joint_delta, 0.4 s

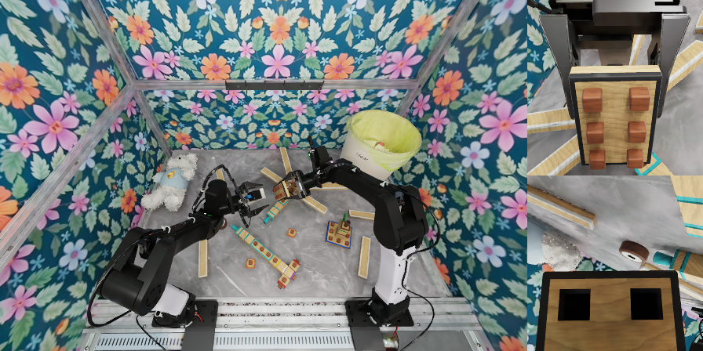R joints 20 117 92 -39 -55 89, 392 -22 150, -5 85 -52, -84 -32 -43, 63. L joints -19 90 39 34 43 38, 347 62 180, 43 -88 -23, -85 -30 -44, 74. Camera -46 62 799, 62 0 -78, 0 -100 0

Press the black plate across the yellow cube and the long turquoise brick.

R501469492489479510459 L497509510522503493501
